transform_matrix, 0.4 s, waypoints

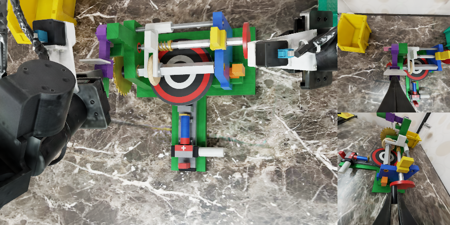R 433 -143 102, 11 87 -48, 97 1 25, 13. L 386 97 184, 58 0 -81, 0 -100 1, 0. Camera 299 -189 692, 7 32 -95, 3 -95 -32
right matrix: -0.221 0.969 0.114 0.433 0.492 0.010 0.870 -0.143 0.842 0.248 -0.479 0.102; gripper: 0.013
left matrix: 0.813 0.003 0.582 0.386 0.005 -1.000 -0.003 0.097 0.582 0.005 -0.813 0.184; gripper: 0.000

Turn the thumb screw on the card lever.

right matrix: -0.219 0.968 0.122 0.433 0.497 0.003 0.868 -0.143 0.840 0.251 -0.481 0.105; gripper: 0.000
left matrix: 0.818 0.003 0.575 0.388 0.005 -1.000 -0.001 0.097 0.575 0.004 -0.818 0.177
